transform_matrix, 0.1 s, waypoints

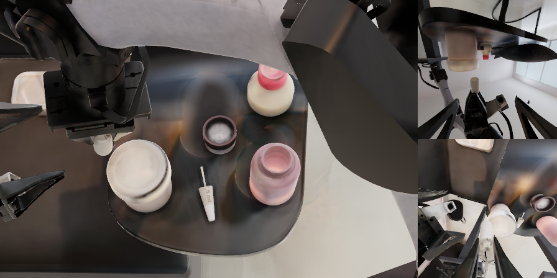R 295 63 759, 1 15 -99, -11 -98 -15, 20. L 323 137 729, 11 -98 -17, 99 11 -1, 91. Camera -5 9 1328, 40 -9 -91, -32 -95 -5
right matrix: 0.994 -0.108 0.010 0.295 -0.108 -0.982 0.154 0.063 -0.006 -0.154 -0.988 0.759; gripper: 0.020
left matrix: -0.030 0.994 0.108 0.323 0.173 0.111 -0.979 0.137 -0.985 -0.011 -0.175 0.729; gripper: 0.091

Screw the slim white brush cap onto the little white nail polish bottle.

right matrix: 0.994 -0.113 0.010 0.295 -0.113 -0.981 0.159 0.064 -0.008 -0.159 -0.987 0.757; gripper: 0.017
left matrix: -0.033 0.993 0.109 0.322 0.172 0.113 -0.978 0.138 -0.984 -0.013 -0.175 0.730; gripper: 0.092
